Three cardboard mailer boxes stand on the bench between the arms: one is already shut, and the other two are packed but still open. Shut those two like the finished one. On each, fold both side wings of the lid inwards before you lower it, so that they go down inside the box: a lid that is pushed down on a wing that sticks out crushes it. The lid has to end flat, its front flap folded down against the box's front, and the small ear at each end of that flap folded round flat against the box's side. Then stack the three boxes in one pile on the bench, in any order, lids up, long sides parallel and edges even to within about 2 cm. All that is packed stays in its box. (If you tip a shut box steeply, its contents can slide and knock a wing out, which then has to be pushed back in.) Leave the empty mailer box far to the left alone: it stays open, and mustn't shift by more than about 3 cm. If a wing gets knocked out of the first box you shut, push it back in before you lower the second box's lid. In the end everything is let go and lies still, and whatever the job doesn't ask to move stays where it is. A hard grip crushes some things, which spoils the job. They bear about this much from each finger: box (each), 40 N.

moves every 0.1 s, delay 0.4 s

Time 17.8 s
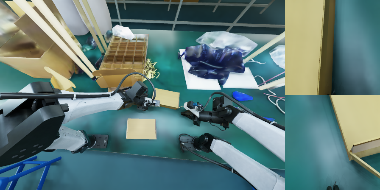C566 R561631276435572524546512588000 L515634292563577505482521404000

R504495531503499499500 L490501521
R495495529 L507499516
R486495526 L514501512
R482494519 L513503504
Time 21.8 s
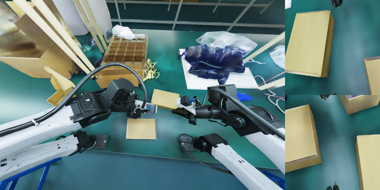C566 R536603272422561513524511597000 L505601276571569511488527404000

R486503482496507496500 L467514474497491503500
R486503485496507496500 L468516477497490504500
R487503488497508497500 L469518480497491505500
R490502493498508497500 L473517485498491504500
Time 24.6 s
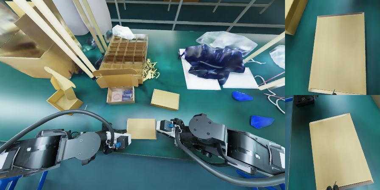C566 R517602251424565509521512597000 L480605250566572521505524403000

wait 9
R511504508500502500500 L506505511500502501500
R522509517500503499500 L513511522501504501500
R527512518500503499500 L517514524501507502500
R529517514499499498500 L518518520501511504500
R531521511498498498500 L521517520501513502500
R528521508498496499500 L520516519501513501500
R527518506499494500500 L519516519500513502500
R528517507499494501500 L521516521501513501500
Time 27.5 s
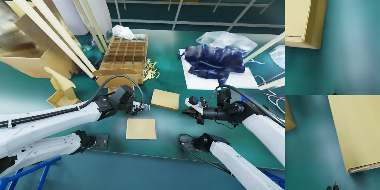C566 R558618277434572521544515589000 L499627286561578512488525404000

R500511511 L519496519503506496500
R498513509499502502500 L519497519503506496500
R496513505497503502500 L517498516502505496500
R494513501495503503500 L515498515502505496500
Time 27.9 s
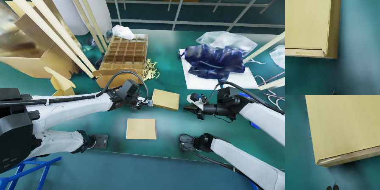C566 R563623283435572523544512589000 L504631294561579510482526405000

R493513497494502503500 L515497514502505496500
R493514495493502504500 L515496514502504496500
R493514495494502503500 L515496513502504496500
R493514495494502503500 L514496512501504496500
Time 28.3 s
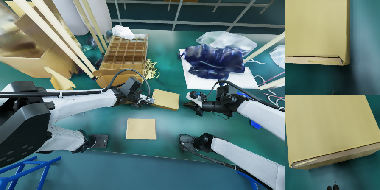C566 R565625289437572528546505589000 L506632298561579509480527406000

R492513492494502503500 L513496511501504496500
R493511490494501504500 L511495509501503496500
R493509489494501504500 L510495506501503496500
R493508489494500504500 L510495506501503496500
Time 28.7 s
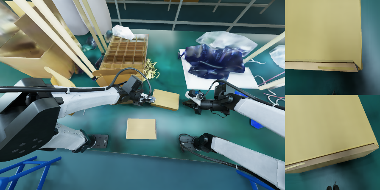C566 R565627292437572529547505588000 L508633300561579509478527406000

R493507490495500503500 L509495506501503496500
R493507490495500503500 L509495506501503496500
R494505492496500503500 L508495505501502497500
R496503495498501502500 L506496503
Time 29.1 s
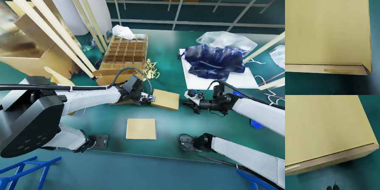C566 R565628292438573529548506588000 L509634301561579509477528407000

R497501498 L503498501
R498499499
R499498501
R499498501
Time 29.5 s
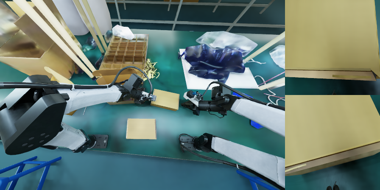C566 R564630290437573526548511587000 L511633303564577508476529407000

hold
hold
hold
hold
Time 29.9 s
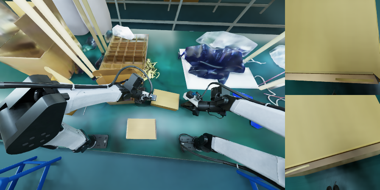C566 R563631290436572526549512587000 L511632303564576508476529407000

hold
hold
hold
hold
R493501502 L507501499
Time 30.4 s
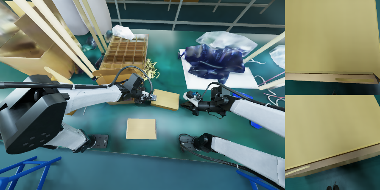C566 R563630290436572526549512587000 L511632303564576508476529407000

R485501505 L514502498
R483500504 L517501498
R486501502496502501500 L518500496
R492502501496502500500 L513499497
R492501500497501501500 L513498497
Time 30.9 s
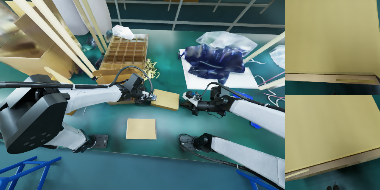C566 R562630291436572527547509588000 L512633303564576508476530408000

R492499498498499504500 L513494493498502498500
R491498496498498506500 L513492490498504496500
R489495496499497508500 L516488487497506493500
R488492495500496510500 L519484485497508492500
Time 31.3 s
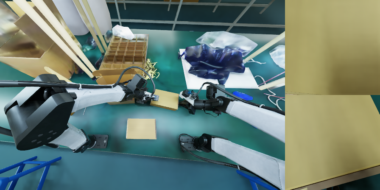C566 R559631292438573527549509587000 L514634303563577509477530407000

R487489495501495512500 L521479484497509490500
R486486495501495514500 L524474482497510488500
R485485497502495514500 L525471482497511487500
R485485499502495513500 L526469482498511486500
R484484499503495513500 L528467481498512486500
